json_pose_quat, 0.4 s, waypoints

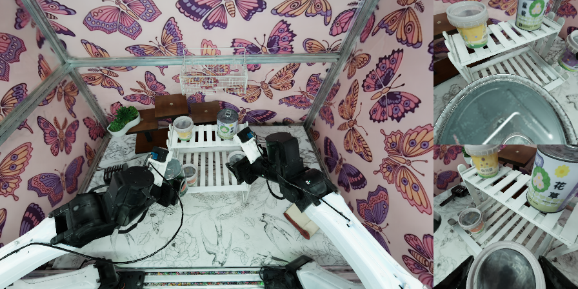R 297 -115 304, 62 59 -52, 68 -73 -1, 70. L 238 80 311, 77 -38 -51, -44 -90 0, 73. Camera -53 -51 802, 64 0 -77, -1 -100 -1
{"right": {"position": [0.297, -0.115, 0.304], "rotation": [0.185, -0.811, -0.318, -0.455], "gripper": 0.070}, "left": {"position": [0.238, 0.080, 0.311], "rotation": [0.111, 0.845, -0.199, 0.484], "gripper": 0.073}}

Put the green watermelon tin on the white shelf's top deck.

{"right": {"position": [0.316, -0.073, 0.264], "rotation": [0.201, -0.795, -0.343, -0.458], "gripper": 0.065}, "left": {"position": [0.232, 0.097, 0.307], "rotation": [0.109, 0.845, -0.203, 0.483], "gripper": 0.068}}
